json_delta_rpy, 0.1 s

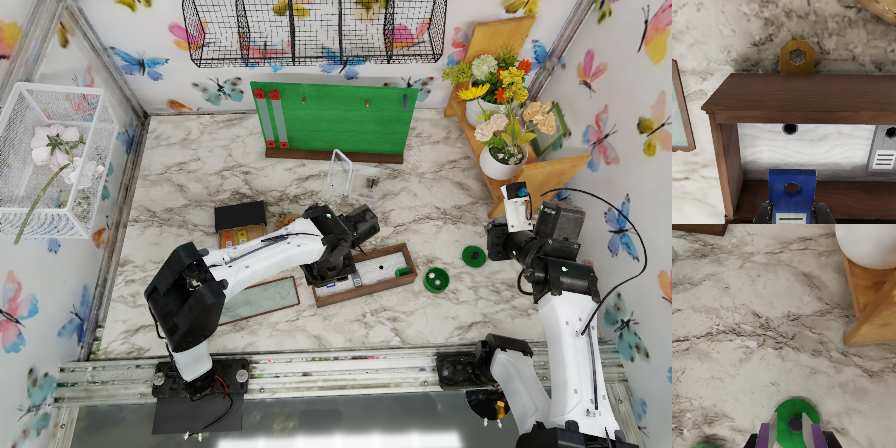R 259 -325 175, 70 6 -71, 8 -100 0, 31. L 193 26 82, 0 0 -100, 23 -97 0, 19. Camera -91 16 901, 45 -1 -89, -3 -100 0

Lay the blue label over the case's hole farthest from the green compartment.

{"right": {"grip": 0.31}, "left": {"position": {"x": -1.1, "y": 0.9, "z": -6.9}, "grip": 0.16}}
